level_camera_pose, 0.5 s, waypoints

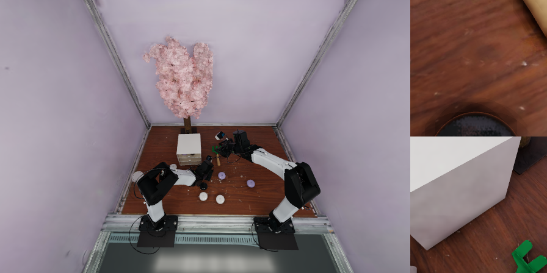R 78 701 501, -68 57 46, 56 0 83, 47. L 7 863 422, 26 77 59, 91 1 -42, 49. Camera 876, -1 77 64, 100 1 0
R520675375432557546556500583047 L502716355526577559591501458049

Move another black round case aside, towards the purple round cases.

R520675375432557546556500583046 L503715356527576559590501457039
